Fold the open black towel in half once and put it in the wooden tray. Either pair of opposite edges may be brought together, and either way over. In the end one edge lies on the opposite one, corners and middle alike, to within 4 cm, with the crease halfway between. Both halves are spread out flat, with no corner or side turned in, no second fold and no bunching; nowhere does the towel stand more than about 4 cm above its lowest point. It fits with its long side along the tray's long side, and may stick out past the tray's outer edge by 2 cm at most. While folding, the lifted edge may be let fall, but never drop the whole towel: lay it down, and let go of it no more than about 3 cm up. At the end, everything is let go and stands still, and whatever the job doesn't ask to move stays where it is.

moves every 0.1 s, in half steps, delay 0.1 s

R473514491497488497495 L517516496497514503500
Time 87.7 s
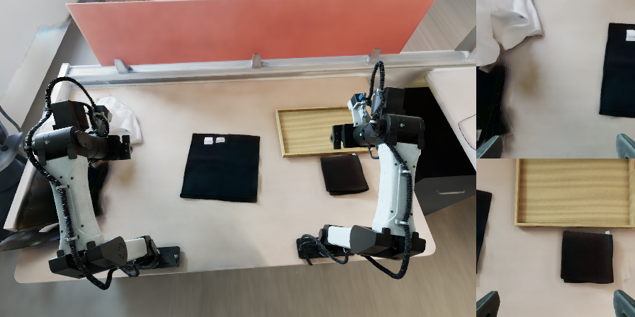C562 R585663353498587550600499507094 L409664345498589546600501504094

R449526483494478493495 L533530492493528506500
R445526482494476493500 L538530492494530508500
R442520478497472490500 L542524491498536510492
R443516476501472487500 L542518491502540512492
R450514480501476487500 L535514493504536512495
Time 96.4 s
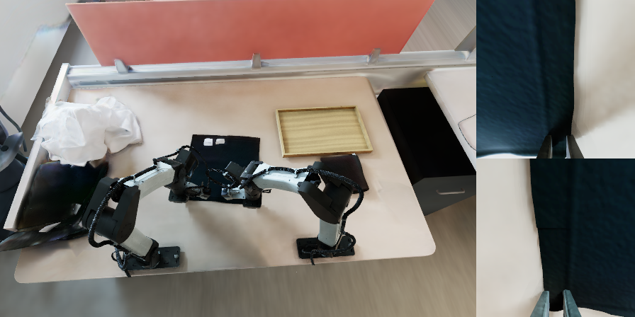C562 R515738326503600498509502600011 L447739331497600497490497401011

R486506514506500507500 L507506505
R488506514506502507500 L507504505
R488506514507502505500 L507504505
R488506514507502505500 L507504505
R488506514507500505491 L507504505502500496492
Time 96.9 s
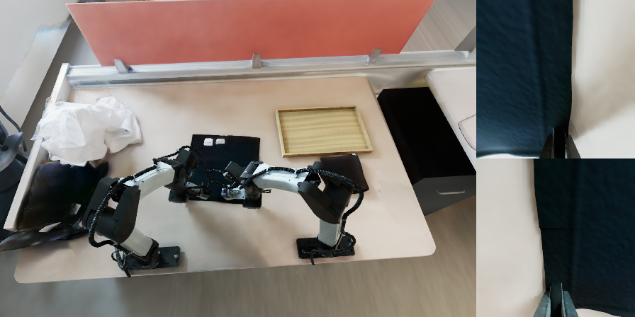C562 R515738326503600497509502600009 L447739331497600497490496401009

R488506514506500507491 L507504505502500496492
R488506514506500507492 L507504505502500496492
R488506514507500505492 L507504505
R488506514507500505492 L507504505
R488506514506500507492 L507504505
R488506514507500505492 L507504505
R488506514507500505492 L507504505
R488506514506500507492 L507504505
R488506514506500507492 L507504505
R488506514507500505492 L507504505
R488506514507500505492 L507504505
R488506514507500505492 L507504505
R488506514506500507492 L507504505
R488506514506500507492 L507504505
R488506514507500505492 L507504505
R488506514507500505492 L507504505
R488506514506500507492 L507504505
R492494514506500507492 L504494506
R497484514507500505492 L500482506
R498460516507500505492 L500458511
R499436519507500505492 L500432515
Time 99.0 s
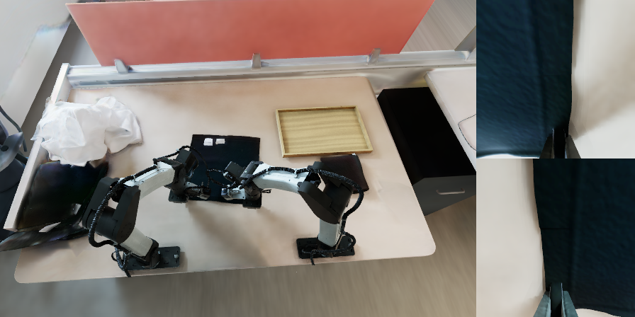C562 R515738326503600497509502600009 L447739331497600497490496401009

R496400531508500506492 L501400524506500496492
R497368538510500506492 L504374528509500495492
R502342553517500507492 L505354541516498493492
R514332560523498503492 L503346546519498495492
R529334566528498496492 L497350550521496496492
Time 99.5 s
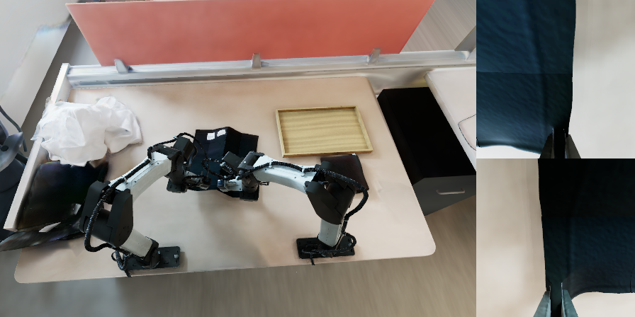C562 R511725331499600501511500599009 L449724338499600501488501401009

R540340571529496492492 L493356553525496497492
R546356582531496489492 L491372565526496500492
R551370592532496490492 L491386574526498500492
R550402583527498487492 L490418567518498503492
R548436567519498484492 L487452553511498505492
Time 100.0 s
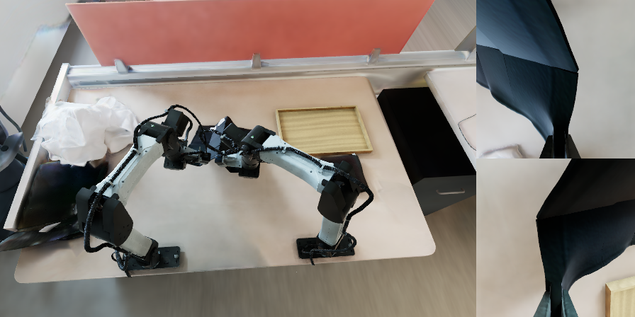C562 R510702346495598517512484598009 L452701353504598519489519402009

R542460550513496484492 L486470535507498505492
R537468541510496487492 L484470528507496505492
R532464537511496489492 L487466527507496503492
R531458536514498493492 L488464525509496504492
R528460533514498493492 L489468521507496503492
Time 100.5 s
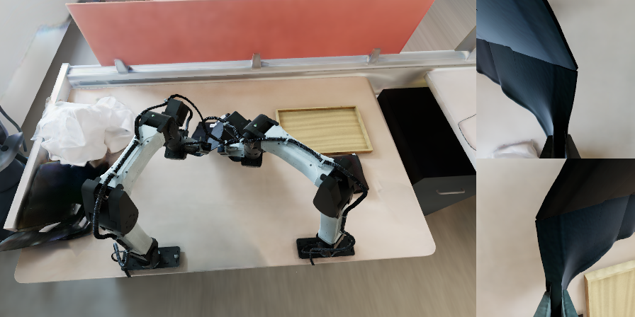C562 R513699354499598521510479597009 L452699361503598521489521403009

R528462531511498494492 L487470521507496503492
R526462532511500494492 L486468523507496503492
R528462533511500494492 L487468521508496501492
R526464526511500494492 L488470514507496503492
R527466520509500493492 L487472510507498503492
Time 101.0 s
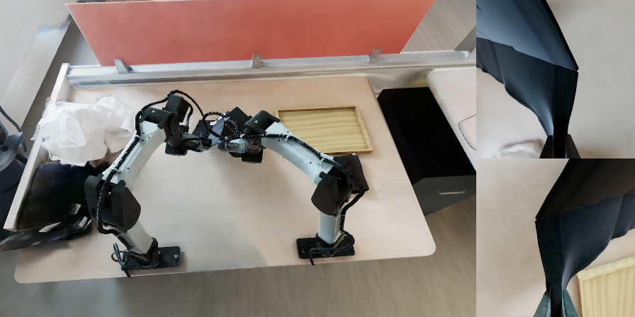C562 R513697358499597523510477597009 L452698364503597523489523403009

R526468515509500493492 L488474508506498502492
R524468514509500495492 L489474506506498502492
R524468514509500495492 L489474506506496502492
R524468514509500495492 L487474505506496502492
R523470514509500495492 L487478505506496502492
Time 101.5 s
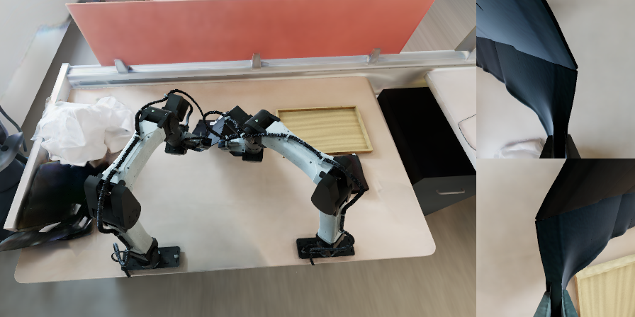C562 R514697358500597524509476597009 L452697365503597523489524403009

R517478507506500496492 L491486501
R510484502 L494492498
R504488500 L499492497
R500490500 L501492498
R498492499 L503492499
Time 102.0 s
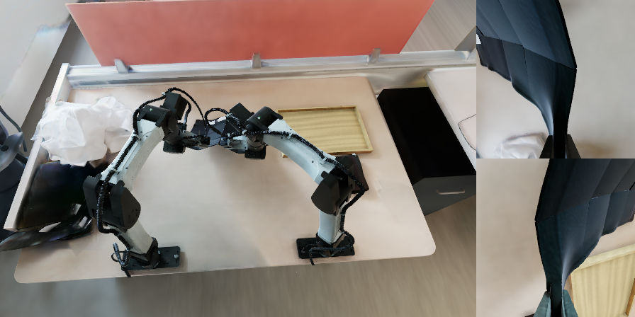C562 R516694360504596526508474596009 L450696365501597524490524404009

R498492499 L503492499
R498492499 L502492501
R498492499 L502492501
R498492499 L503494499
R498494499 L501496498
R498494499 L501496498
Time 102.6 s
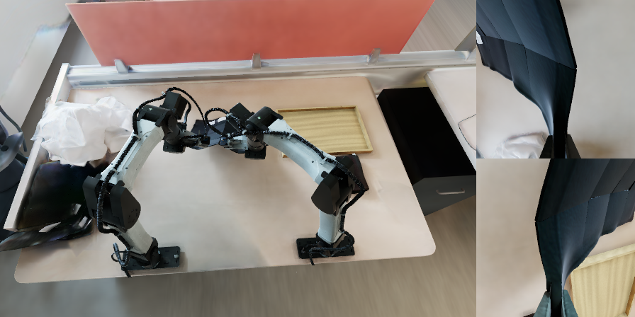C562 R516694360503596526508474596009 L451695365501597525490525404009

R498496499 L501496498
hold
hold
hold
hold
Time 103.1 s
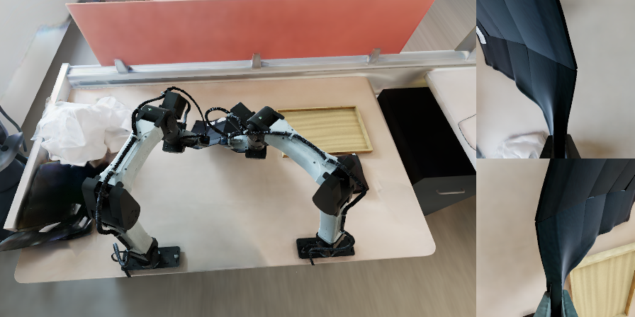C562 R517693360503596527508473596009 L450694365501597526490526404009

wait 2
R498500495 L498500495
R500498489 L497498490
R501494483 L496496483
R501494481 L495496481
R502498484 L496502483
R502504486 L497510486
R499510487 L498516488493500501492
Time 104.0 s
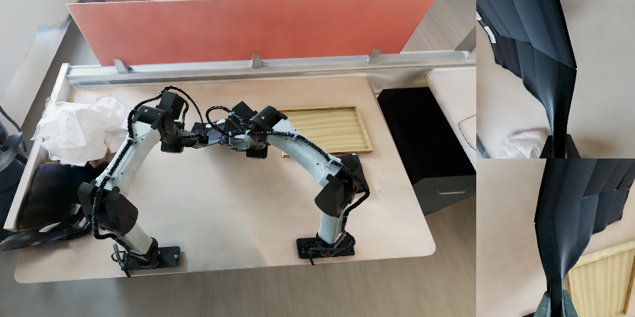C562 R517691359501596529509471595009 L450691364502596528490528405009

R499512487 L497516490493500501492
R499512487 L497516490493500501492
R499512487 L497516490493500501492
R501512487 L499514491494500500492
R502512490 L500510496
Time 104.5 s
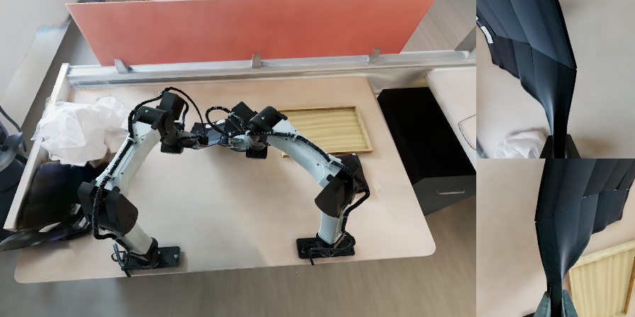C562 R517691359501596529509471595009 L450692363501596527490527404009

R502510494 L501506498
R502506496 L503504499
L503504499
hold
hold
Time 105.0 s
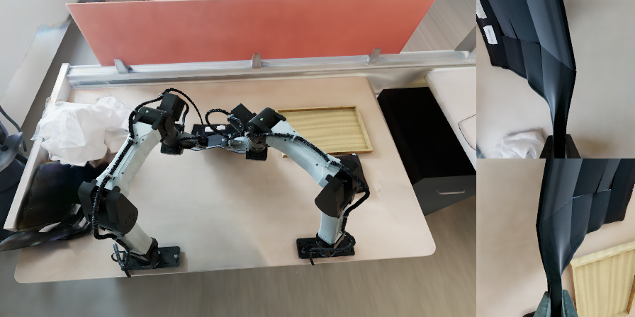C562 R517692357503596527509473596009 L450693363501597526490526404009

hold
hold
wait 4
R502500533 L505500530
R505500562502500501492 L507500561503500499492
R507500589504500502492 L510500591
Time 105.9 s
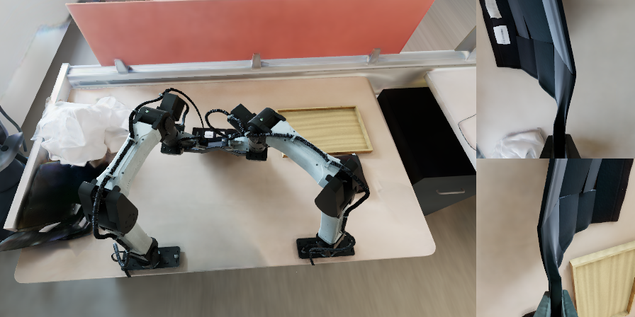C562 R517692358503596527509473596009 L450693363501597525490525404009

R505504582 L507502578
R507508583503498499492 L508504577504502500492
R504506586503494499492 L506500580506504500492
R505506597505494498492 L508498596508504501492
R509510573 L505504571506504502492
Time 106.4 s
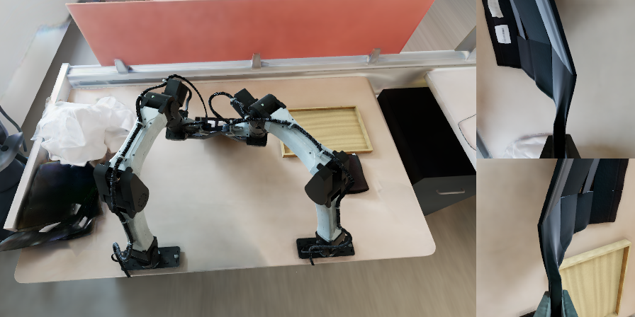C562 R518691373502595530510470595009 L452693379502596528492528404009

R512518572503496497492 L505516567504504502492
R509522577503496497492 L503520571506506502492
R508526596507496499492 L505522593510504502492
R513544600508496497492 L506540596510504502492
R515556595506496496492 L506554591508504501492
